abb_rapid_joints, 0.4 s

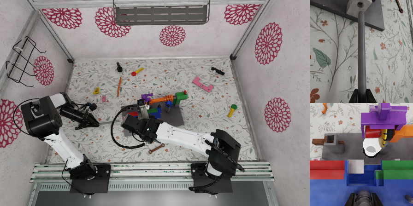R joints 66 99 75 -39 31 49, 241 33 151, 63 14 -77, 18 -98 -3, 16. L joints 24 123 70 -78 37 105, 247 303 42, -23 -76 -61, -85 -15 51, 10. Camera -42 -35 905, 44 1 -90, -1 -100 -2
T_ROB_R: MoveAbsJ [66.0,99.4,74.5,-39.1,30.6,49.2], vmax, fine, tool0;
T_ROB_R: g_MoveTo 16.4;
T_ROB_L: MoveAbsJ [24.4,122.6,70.4,-78.3,37.0,104.8], vmax, fine, tool0;
T_ROB_L: g_MoveTo 9.6;

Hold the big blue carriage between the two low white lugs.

T_ROB_R: MoveAbsJ [65.1,102.0,72.7,-35.6,30.5,48.3], vmax, fine, tool0;
T_ROB_R: g_MoveTo 0.0;
T_ROB_L: g_MoveTo 0.0;
